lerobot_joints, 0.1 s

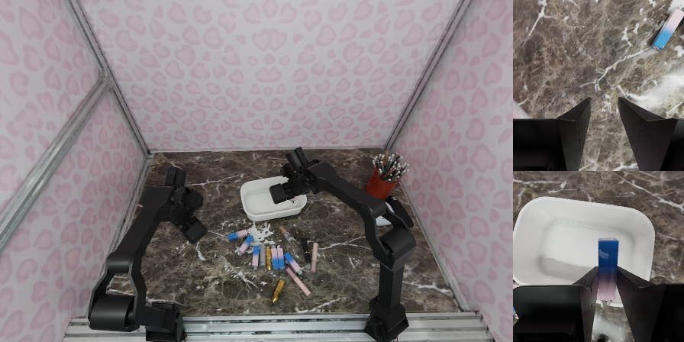R joints -21 113 94 -44 0 7, 422 -75 114, 38 21 -90, 37 -93 -6, 15. L joints 52 83 66 -59 0 41, 298 282 131, 25 -1 -97, -69 -71 -17, 32. Camera -112 56 884, 64 -1 -77, -2 -100 0
{"right_j1.pos": -21.4, "right_j2.pos": 113.4, "right_j3.pos": 93.6, "right_j4.pos": -44.3, "right_j5.pos": -0.2, "right_j6.pos": 7.4, "right_grip.pos": 18, "left_j1.pos": 51.7, "left_j2.pos": 83.2, "left_j3.pos": 66.4, "left_j4.pos": -59.0, "left_j5.pos": -0.4, "left_j6.pos": 40.8, "left_grip.pos": 37}

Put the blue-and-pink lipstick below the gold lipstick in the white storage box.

{"right_j1.pos": -25.3, "right_j2.pos": 115.0, "right_j3.pos": 96.6, "right_j4.pos": -43.4, "right_j5.pos": -0.2, "right_j6.pos": 9.9, "right_grip.pos": 0, "left_j1.pos": 51.7, "left_j2.pos": 83.2, "left_j3.pos": 66.4, "left_j4.pos": -59.0, "left_j5.pos": -0.4, "left_j6.pos": 40.8, "left_grip.pos": 37}
